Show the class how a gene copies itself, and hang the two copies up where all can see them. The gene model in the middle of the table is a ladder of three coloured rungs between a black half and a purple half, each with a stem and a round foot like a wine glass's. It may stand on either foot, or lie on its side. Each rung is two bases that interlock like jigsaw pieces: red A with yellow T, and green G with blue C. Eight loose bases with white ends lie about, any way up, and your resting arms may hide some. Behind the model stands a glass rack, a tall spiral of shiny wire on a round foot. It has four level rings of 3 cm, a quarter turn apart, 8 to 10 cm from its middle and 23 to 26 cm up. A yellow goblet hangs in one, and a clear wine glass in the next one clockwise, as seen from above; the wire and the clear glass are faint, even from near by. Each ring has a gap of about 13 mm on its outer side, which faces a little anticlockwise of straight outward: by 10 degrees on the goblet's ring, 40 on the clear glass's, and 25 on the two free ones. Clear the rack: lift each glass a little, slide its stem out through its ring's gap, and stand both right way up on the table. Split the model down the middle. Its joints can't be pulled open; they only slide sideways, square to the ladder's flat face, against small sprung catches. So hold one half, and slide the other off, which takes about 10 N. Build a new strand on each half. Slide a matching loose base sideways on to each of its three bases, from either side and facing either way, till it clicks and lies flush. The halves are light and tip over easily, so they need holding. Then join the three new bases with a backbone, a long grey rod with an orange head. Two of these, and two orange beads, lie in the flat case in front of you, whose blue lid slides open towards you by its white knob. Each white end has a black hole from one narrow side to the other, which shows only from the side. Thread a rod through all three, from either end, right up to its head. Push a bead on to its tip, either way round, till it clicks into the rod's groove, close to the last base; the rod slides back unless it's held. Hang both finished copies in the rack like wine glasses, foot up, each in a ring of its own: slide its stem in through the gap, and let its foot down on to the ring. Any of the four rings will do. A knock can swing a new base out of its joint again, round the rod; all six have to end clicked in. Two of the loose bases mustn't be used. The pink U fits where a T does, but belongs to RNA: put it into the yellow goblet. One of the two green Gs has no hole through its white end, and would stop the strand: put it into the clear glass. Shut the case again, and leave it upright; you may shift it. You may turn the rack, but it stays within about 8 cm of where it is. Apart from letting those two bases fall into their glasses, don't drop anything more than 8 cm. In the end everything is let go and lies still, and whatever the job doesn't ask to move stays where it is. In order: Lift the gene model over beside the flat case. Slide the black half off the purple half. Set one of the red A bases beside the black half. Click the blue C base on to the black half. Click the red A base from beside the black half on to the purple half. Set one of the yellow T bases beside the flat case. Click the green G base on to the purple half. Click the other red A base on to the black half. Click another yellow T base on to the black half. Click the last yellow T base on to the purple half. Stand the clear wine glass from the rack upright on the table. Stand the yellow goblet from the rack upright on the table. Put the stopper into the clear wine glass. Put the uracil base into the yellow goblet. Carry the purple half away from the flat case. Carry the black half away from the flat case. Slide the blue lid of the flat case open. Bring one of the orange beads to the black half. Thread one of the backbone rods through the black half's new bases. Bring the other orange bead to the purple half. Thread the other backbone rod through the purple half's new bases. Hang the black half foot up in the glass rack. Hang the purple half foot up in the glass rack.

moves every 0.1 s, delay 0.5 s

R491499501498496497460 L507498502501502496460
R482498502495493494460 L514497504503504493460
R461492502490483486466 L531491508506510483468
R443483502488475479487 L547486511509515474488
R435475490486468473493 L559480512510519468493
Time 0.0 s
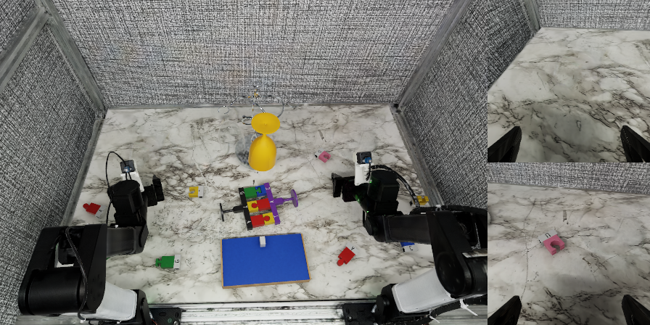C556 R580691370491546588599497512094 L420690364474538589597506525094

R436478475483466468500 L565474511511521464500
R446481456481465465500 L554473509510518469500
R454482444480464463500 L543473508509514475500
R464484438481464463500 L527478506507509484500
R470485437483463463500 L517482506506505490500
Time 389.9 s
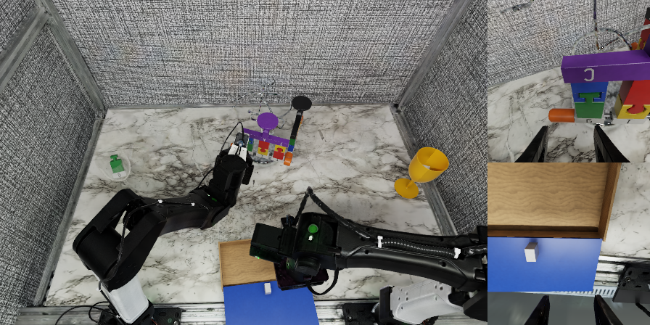C556 R526678290503600498599497514041 L493673379515530594596518479042

R501511497 L436513439465497502500
R501508497 L443509429465496499500
R503507497 L449505424465495496500
R504507496 L459502418466495493500
R505507496 L466500414467495491500
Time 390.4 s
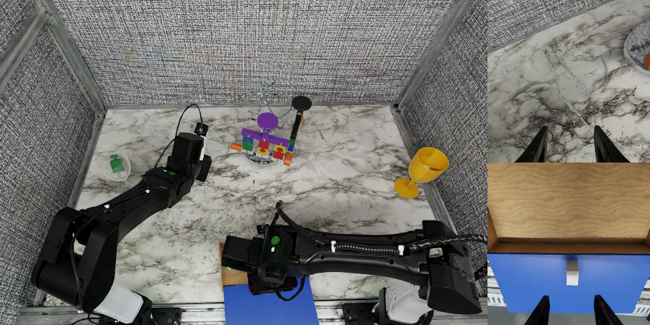C556 R514688290499600499599501511041 L459678374501567574595523479042

R504506497 L479500425472496492500
R503504498 L489499437478497493500
R501502500 L499501458485500495500
L502502472490501496500
L501501484494501498500
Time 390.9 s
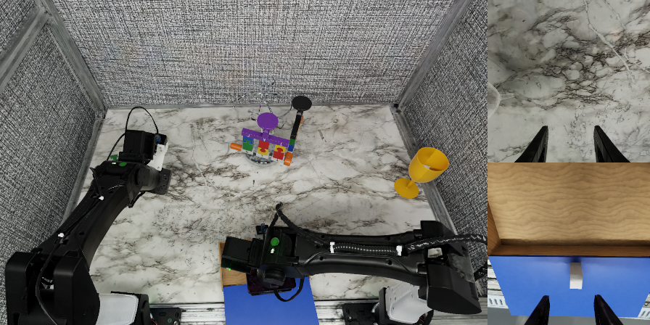C556 R514689289499600499599501511041 L437677351499589546598509484042

L500500489496500499500
L500499491
L500499492
L500498494
L499498496
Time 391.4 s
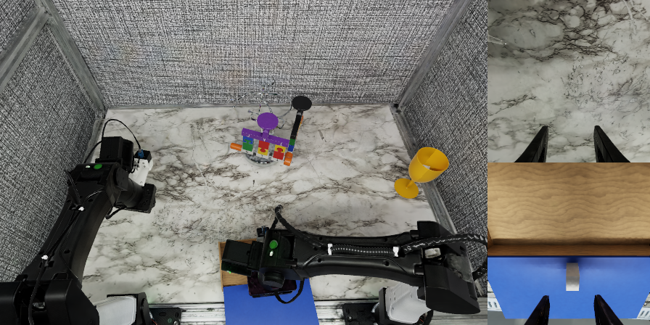C556 R514690289500600499599500511041 L434677338504595531599501485042

L499498498
hold
hold
hold
hold
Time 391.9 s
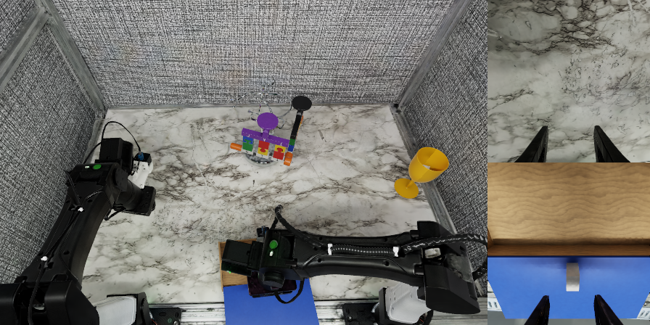C556 R514690289500600499599500511041 L434676336504596528599500485042

R501506501
R502511501
R502513502
R500512502
R497509503
R496509503
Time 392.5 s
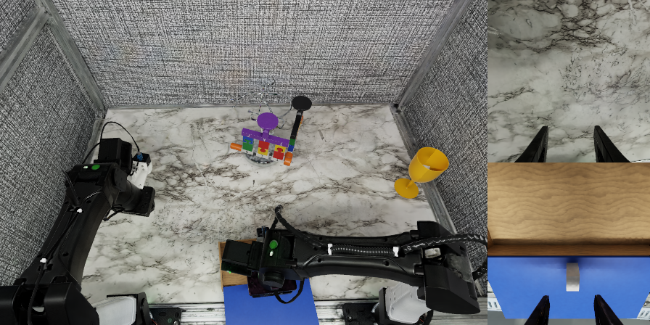C556 R514690289500600499599500511041 L434676335504596528599500486042

R497506503
R497507502
R498507502
R498506502
R498504502
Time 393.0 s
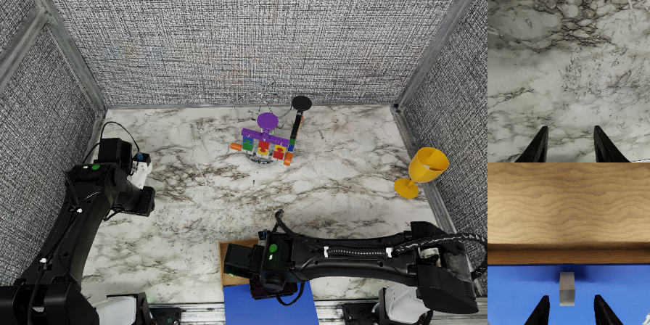C556 R516695289501600498599499511041 L434676335504596528599500486042

R498501502
R498500502
R499500502
hold
hold
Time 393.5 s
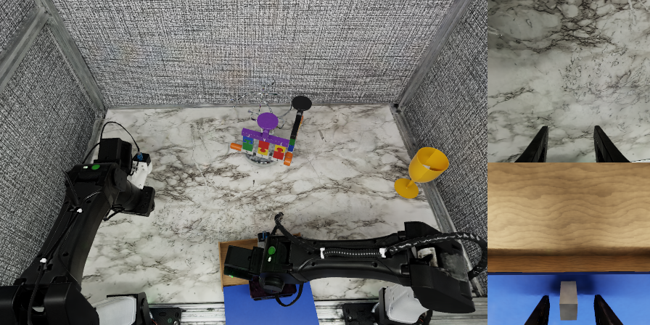C556 R515698289501600499599499511041 L434676335504596528599500486042

R500500501500500500460
R500500500500500500460
R500500500500500500478
R500500500500500500487
R500500500500500500486
R500500500500500500486
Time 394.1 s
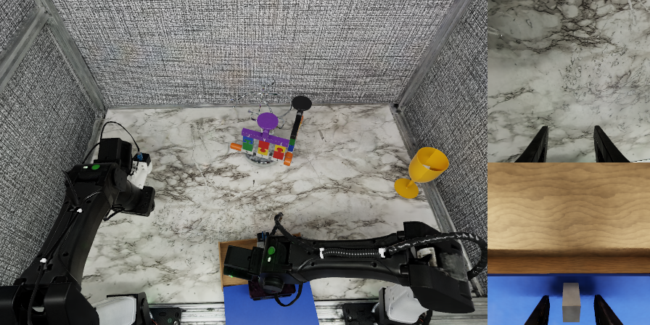C556 R515698289500600499599500511021 L434676335504596528599500486042

R500500504
R500500507
R499500515
R498500523
R498500529
R497500530
R497500530
R497500530
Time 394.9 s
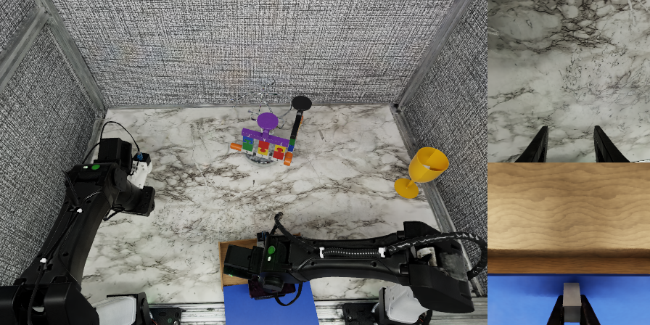C556 R515698289500600499599500511014 L434676336504596528599500486042

R497500530
R497500530
R497500528
R498500526
R498500520
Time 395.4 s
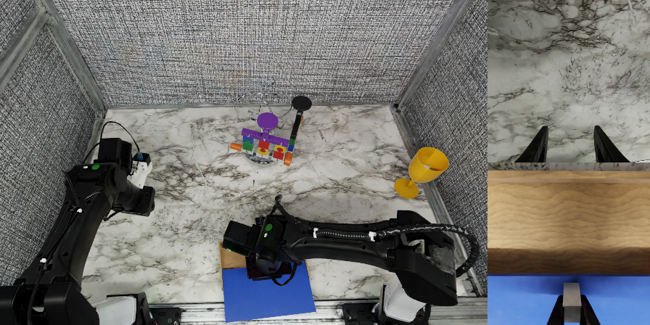C556 R514698300500600499599500510014 L434676336504596528599500486042

R498500517
R498500515
R499500514
R499501513
R499501511
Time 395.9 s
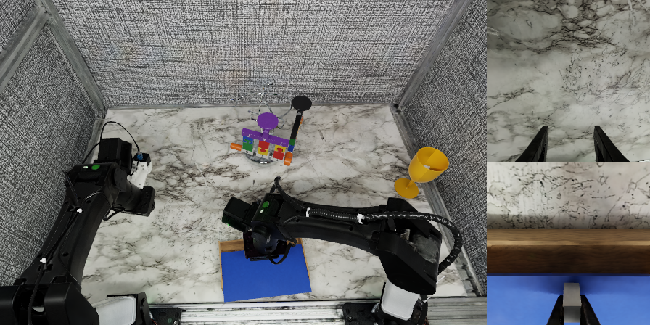C556 R512697312500600499599500510014 L434676336504596528599500486042

R499500512
R499501512
R499501510
R499501507
R499501505
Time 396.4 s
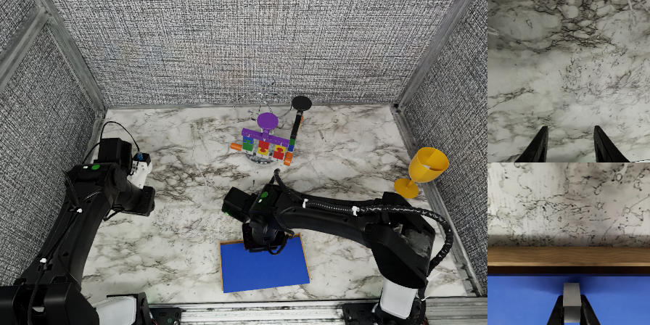C556 R512697316500600499599500510014 L434676336504596528599500486042

R499501504
R499501504
R499501503
R499501503
R500501503
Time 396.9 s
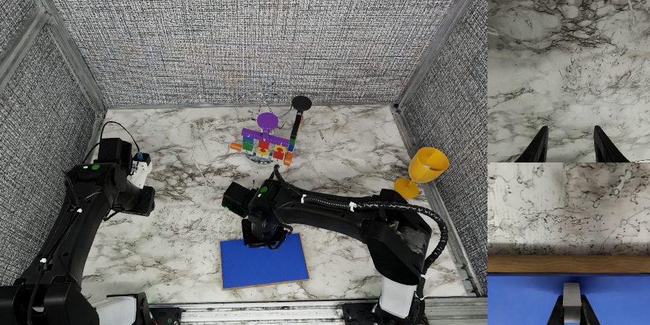C556 R512697319500600499599500510014 L434676336504596528599500486042

R500501502
R500501502
R500501502501500500526
R500501502501500500526
R500500502501500500522
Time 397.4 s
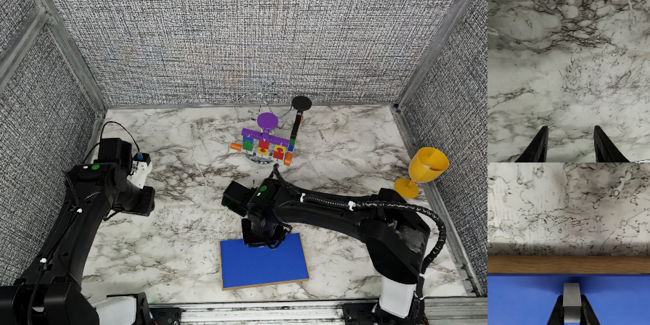C556 R512697319500600498599500511014 L434676336504596528599500486043

R499497499
R499496498
R499496498
R499496499
R499494499
R500491499
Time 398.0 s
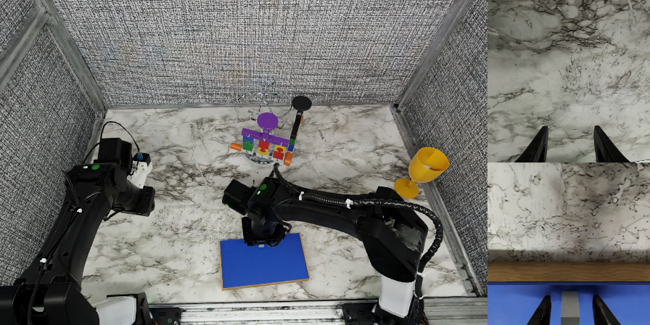C556 R512699320501600498599500510039 L434676336504596528599500486043

R499482499
R500474498
R501462500
R504454501
R519455510501500502500
R534460519501499502500
R555470530502499502500
R566477535502497503500
R574485531503494503500
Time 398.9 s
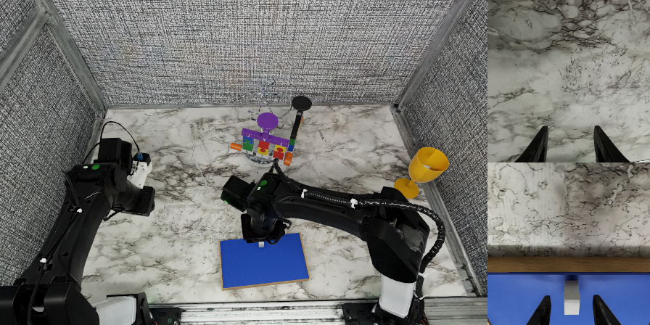C556 R511691321500600499599501510039 L434676336504596528599500486043

R574488526504492503500
R572489519506490503500
R570489515508489503500
R571491509510489502500
R571493505511489502500
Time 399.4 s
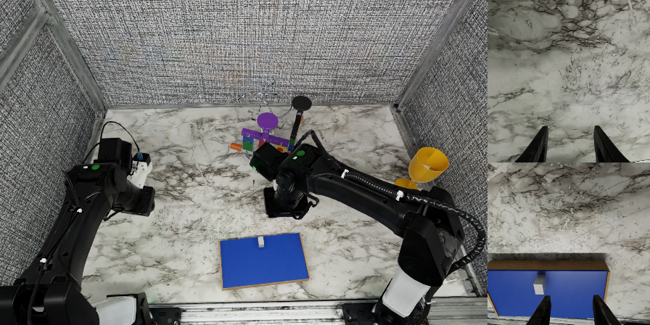C556 R531680335495600504600504506039 L434676336504596528599500486043

R569495498511489500500
R566496494512488499500
R549498493510488498500
R534498495509489498500
R513499500506490500500
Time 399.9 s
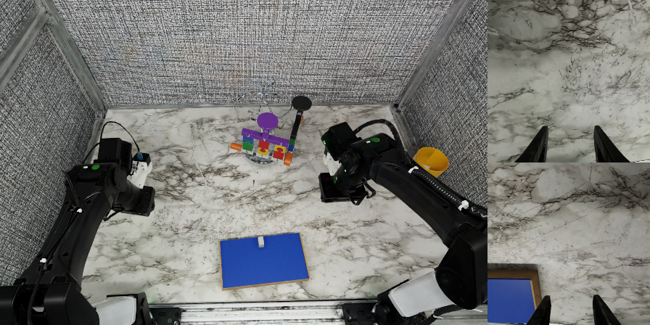C556 R562677341495599511600504508039 L434676336504596528599500486043

R501499503504492501500
R495499504503494503500
R494499504503496503500
R494499503502497503500
R495499503502498503500
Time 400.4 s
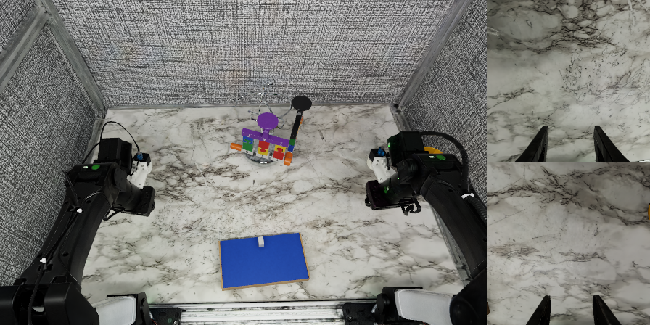C556 R588676338499598522599498514039 L434676336504596528599500486043

R496499502502499503500
R497500501
R498500500
hold
hold
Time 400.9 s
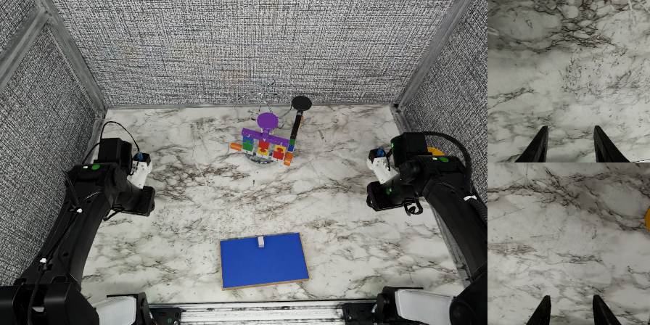C556 R587675339498597523598498518039 L434676336504596528599500486043

hold
hold
hold
hold
hold
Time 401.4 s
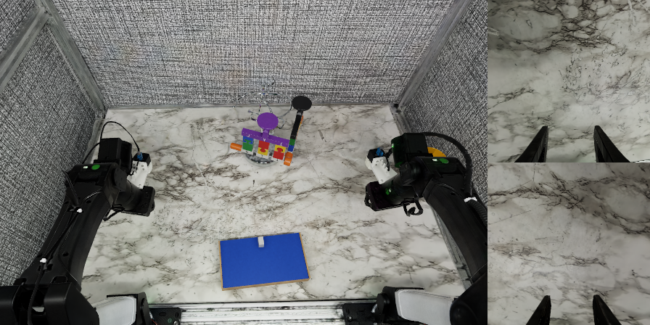C556 R586675339495597524598500519039 L434676336504596528599500486043

hold
hold
hold
hold
hold
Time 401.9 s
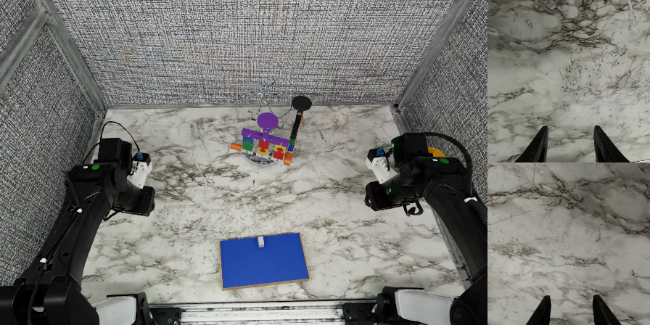C556 R586675339495597524598500519039 L434676336504596528599500486043

hold
hold
hold
hold
hold
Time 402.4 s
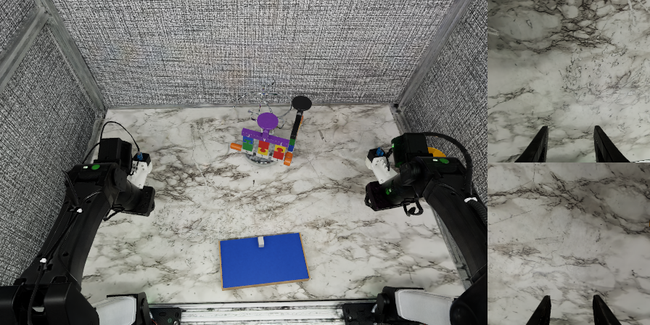C556 R586675339495597525598500519039 L434676336504596528599500486043

done
